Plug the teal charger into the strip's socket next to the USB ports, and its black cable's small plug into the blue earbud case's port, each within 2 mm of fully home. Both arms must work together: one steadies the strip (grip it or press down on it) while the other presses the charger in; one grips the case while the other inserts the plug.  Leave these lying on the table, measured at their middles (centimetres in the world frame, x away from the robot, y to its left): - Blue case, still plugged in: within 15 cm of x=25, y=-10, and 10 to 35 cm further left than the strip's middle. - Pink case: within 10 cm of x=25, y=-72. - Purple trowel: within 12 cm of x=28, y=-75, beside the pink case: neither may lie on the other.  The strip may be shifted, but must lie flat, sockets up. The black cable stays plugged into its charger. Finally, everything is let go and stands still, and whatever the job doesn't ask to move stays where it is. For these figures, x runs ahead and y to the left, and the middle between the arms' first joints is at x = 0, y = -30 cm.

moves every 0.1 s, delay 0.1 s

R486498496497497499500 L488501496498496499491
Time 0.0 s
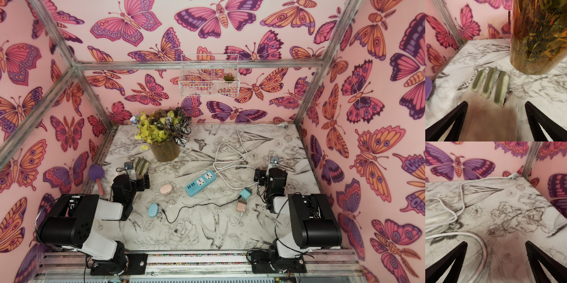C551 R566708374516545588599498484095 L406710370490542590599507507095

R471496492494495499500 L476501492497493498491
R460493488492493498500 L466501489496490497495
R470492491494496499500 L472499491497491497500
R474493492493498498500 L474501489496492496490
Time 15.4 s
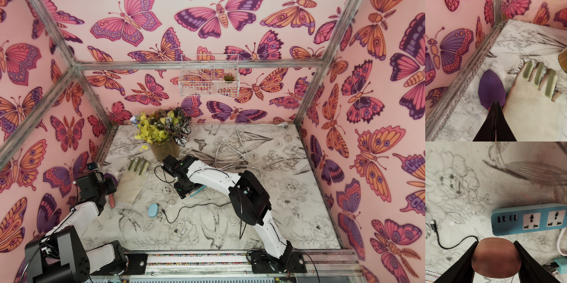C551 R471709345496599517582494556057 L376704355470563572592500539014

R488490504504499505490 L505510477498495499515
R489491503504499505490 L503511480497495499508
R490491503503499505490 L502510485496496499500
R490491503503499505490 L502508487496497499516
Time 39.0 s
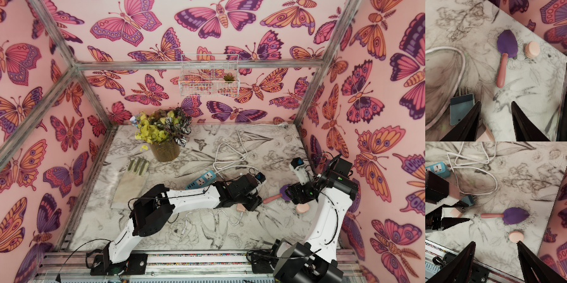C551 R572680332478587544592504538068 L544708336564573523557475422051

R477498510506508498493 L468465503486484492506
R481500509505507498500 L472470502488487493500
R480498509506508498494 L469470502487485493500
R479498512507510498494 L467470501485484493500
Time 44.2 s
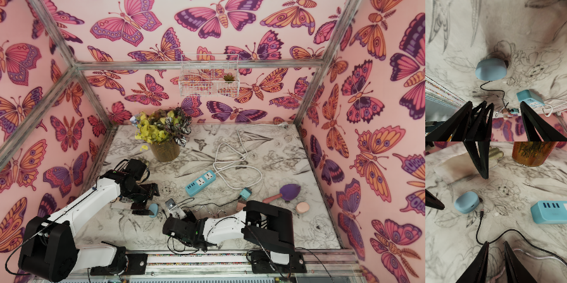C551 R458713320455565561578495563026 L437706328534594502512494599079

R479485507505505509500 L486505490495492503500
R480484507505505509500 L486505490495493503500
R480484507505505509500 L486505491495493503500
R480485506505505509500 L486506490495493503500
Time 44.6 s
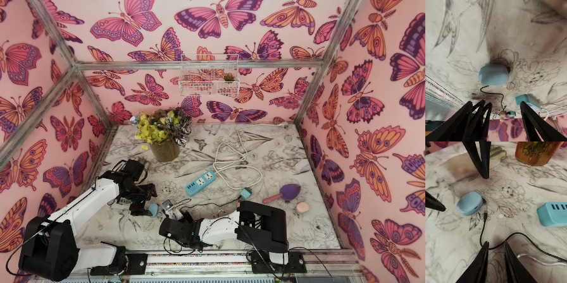C551 R455715320454565561578496563026 L434707328533594501505497600079

R482484507505505509500 L488505489495494503500
R485483507505505509500 L491503489496495502500
R487481507506505508500 L493502490497496502500
R487481508506505508500 L493502489497497502500
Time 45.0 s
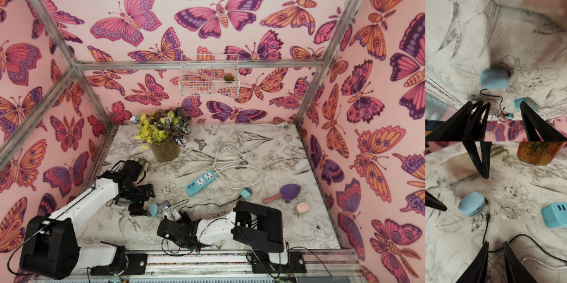C551 R454716320454565561578496563026 L433708328532595501502498600079

R487481507505505508500 L493501490497497502500
R488482507505505508500 L494501490498498502500
R489482507505505508500 L494501490498498502500
R489483507505505508500 L494501490498498502500
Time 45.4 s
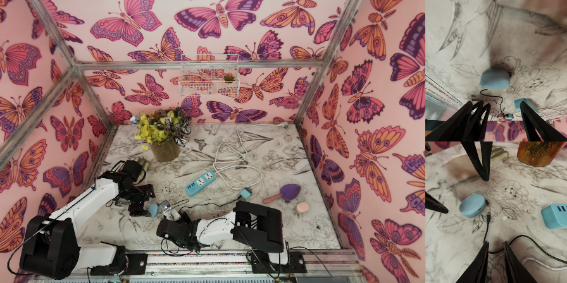C551 R453715320454564561578496563026 L432709328532595500502499600079

R489483507505505508500 L494500491498498502500
R489482507505505508500 L494500491498498502500
R489483507505505508500 L495499492498498501500
R489483507505505508500 L495499492498498501500
R489483507505505508500 L495499492
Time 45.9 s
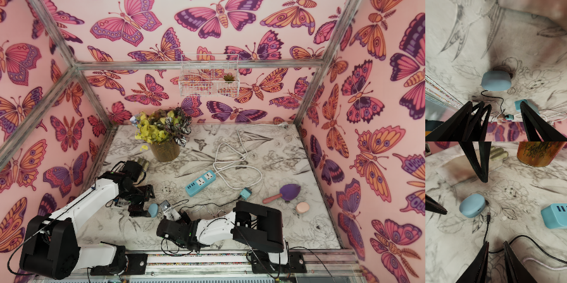C551 R453715320454564561578496563026 L432709327532595500502499600079

R489483507505505508500 L495499492
R489483507505505508500 L496499493
R490484506504504507500 L496499493
R494488505503503505500 L496499493
R497494503502502503500 L496499493
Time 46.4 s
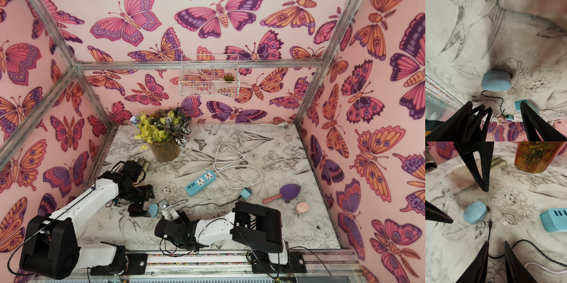C551 R451712321453560565580498560026 L432709327531595500502500600079

R499497502 L496499493
R500498501 L496499493
L497499495
L498499497
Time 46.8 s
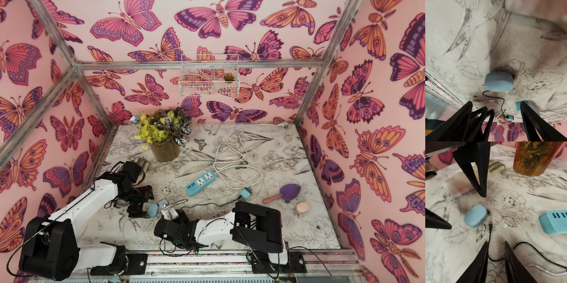C551 R450711321452558566580499559026 L431709326531595499501501600079

hold
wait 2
L501509502
L502517504500502500500
L503522507
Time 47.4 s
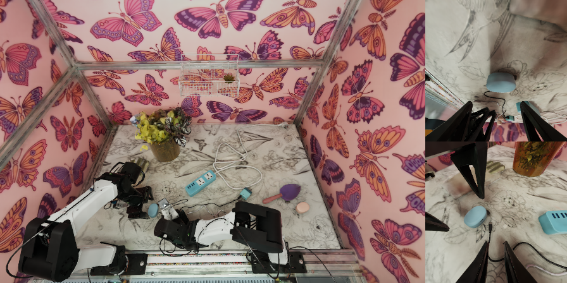C551 R450711322452558566581499559026 L431711325531595497500503600079

L503517509502503500500
L504515510504503499496
L504513509504503499500
L503514508503503500500
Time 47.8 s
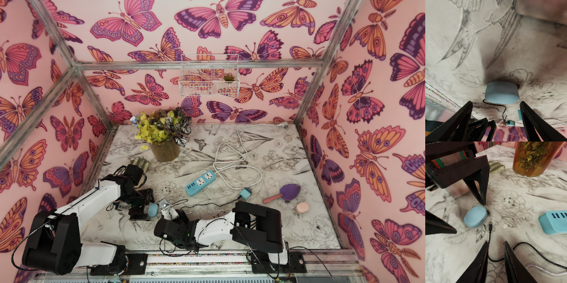C551 R450711322452558566581499559026 L431715325531595497500503600078

L503513507503503500500
L503511507503503500500
L503511507503503499500
L503511507502503499500
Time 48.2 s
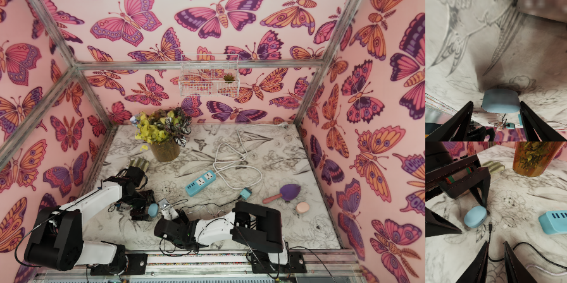C551 R450711322452558566581499559026 L431718326531595497500503600076

L503510506502503500500
L503507505502503500500
L502504505503503500500
L502503504502503500500
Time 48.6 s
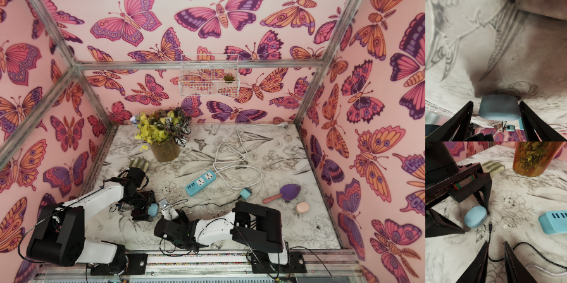C551 R450711322452558566581499559026 L431721326531595497500503600076

L502503504502503500500
L503503503502503500500
L503503503502503500500
L502503503501503500500
L502502503
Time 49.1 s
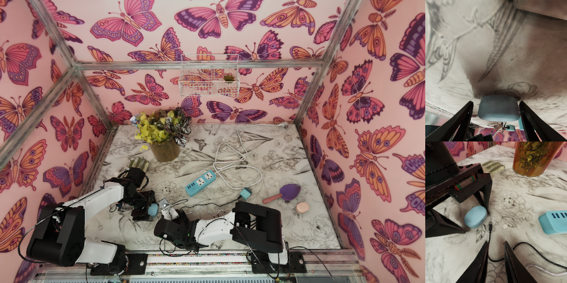C551 R450711322452558566581499559026 L431721326531595498500502600076

L502502504501503499500
L503502503502503499500
L503502503502503500500
L502502504502503500500
L502501504502503500500
L502501504
L502501503502503500500
L502501503502503500500
L502501504502503500500
L503501503502503500500
L503501503502503500500
L503501504502503500500
L502501504
L502501504
L502501504
L502501504
L503501504
L502501503501502499469
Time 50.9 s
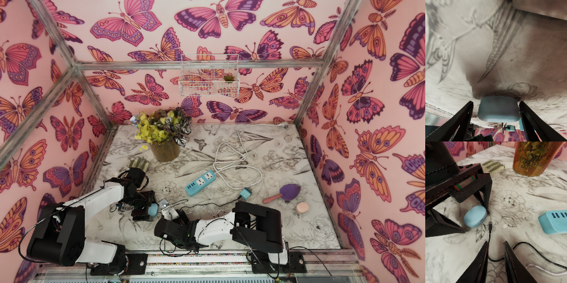C551 R450711322453558566581498559026 L431721327531595498501502600076

L502501503501501499469
L502501502500501500483
L502501501500501500488
L501501502500501500488
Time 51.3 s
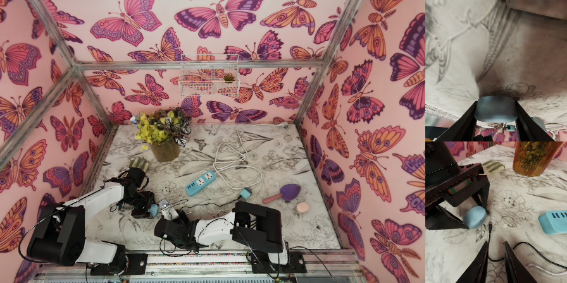C551 R450711322453558566581498559026 L431721327531595498502501600058

L501501502500501500488
R496504502 L496496504500503500490
R493508504499501500500 L490492506500504500490
R489513505 L486491508500505500490
R486516507 L483492510500505500490
R484514509 L484498508500507500490
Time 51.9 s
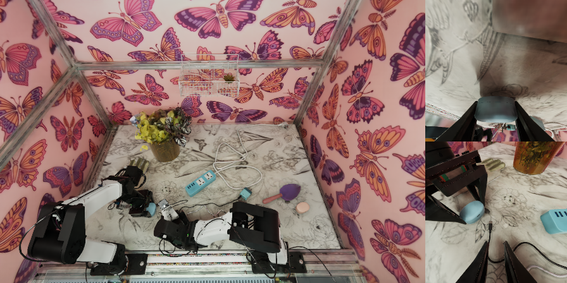C551 R450714322453559566581498559026 L428720329531595498504501600058

R482510509500501501500 L485503507500507500490
R484505507 L490502505500506500490
R486505508 L495501504501505500490
R488506509 L498501503501503500490
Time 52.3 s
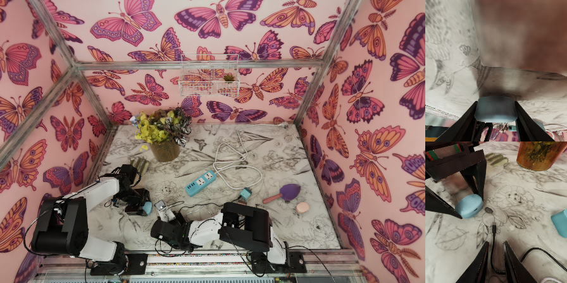C551 R446718322454559566581497559026 L424721330531595496508502600058

R490506509 L499501502
R490507509 L499503502
R490506508 L499505501
R489506508 L499506501
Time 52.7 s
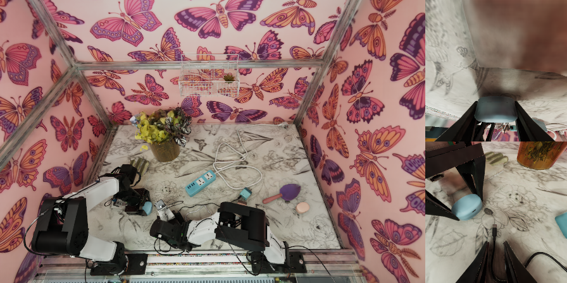C551 R445719324454559567581498558026 L424721330531595496510501600058

R489506508 L499507501
R489507508 L499509500
R489506507 L498510500
R490505506 L499510499
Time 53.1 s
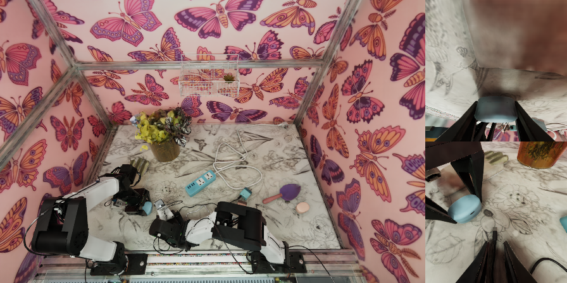C551 R444721325455559567582498557026 L424721330531595496509501600058

R492503504 L499509498
R493502504 L499509498
R493502504 L499509498
R493503504 L499509498
R493503504 L499510499
R493503503 L499510498
R493503503 L499510498
R493503503 L499509498
R493503503 L499510498
R493503503 L499509498
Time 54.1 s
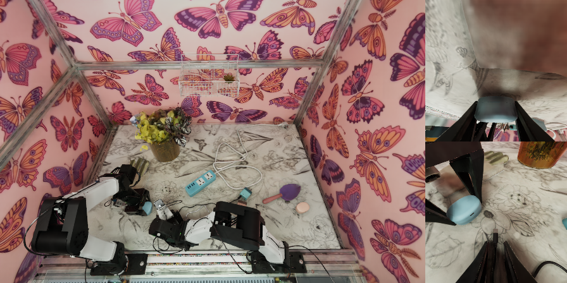C551 R443722326454558567582498557026 L424721330531595496509501600058

R495502503 L499509498
R498502502 L499510498
R500502501 L499509498
R500502500 L499510498
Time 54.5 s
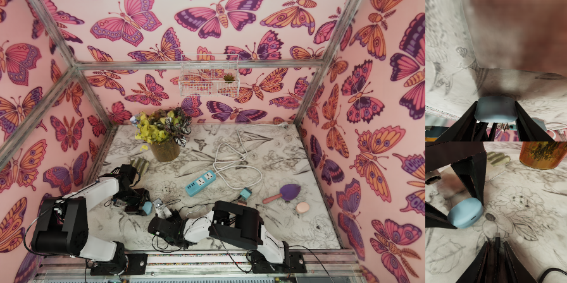C551 R442722326453558567581499558026 L424721330531595496509501600058

R500502500 L499510498
R500502500 L499509498
R500502500 L499509498
R500502500 L499510498
R501502500 L499509498
R501502500 L499510498
R501502500 L499510498
R501502500 L499509498
R501502500 L499509498
R501502500 L499510498
R501502500 L499510498
R501502500 L499509498
R501502499 L499509498
R501502499 L499509498
R502502499 L499510498
R502502499499501499474 L499509498
R502502499499501499474 L499510498
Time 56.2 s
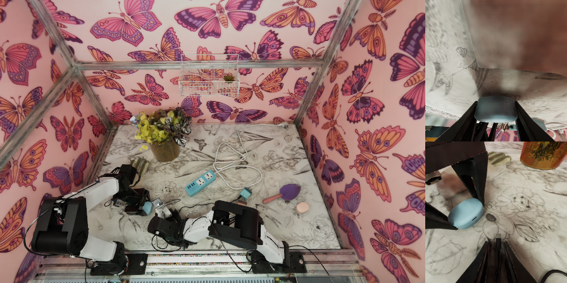C551 R441722326453558566581499558018 L424721330531595496509501600058

R502502499499501499490 L499509498
R502502499499500499494 L499509498
R502502499500500500494 L499509499
R502502499500500500494 L499509498
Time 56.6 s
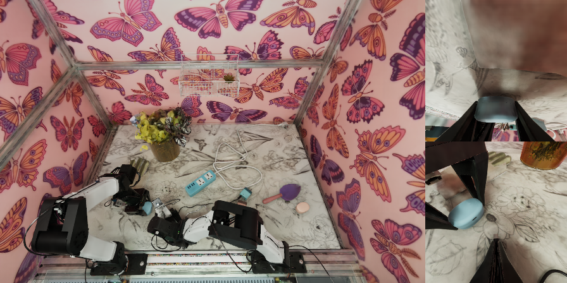C551 R441722326453558566581499558007 L424721330531595496509501600058

R502502499 L499510498
R502502499 L499509498
R502502499 L499509498
R502502499 L499509498
R502502499 L499510498
R502502499 L499509498
R502502499 L499509498
R502502499 L499509498
R502502500 L499509499
R502502500 L499509498
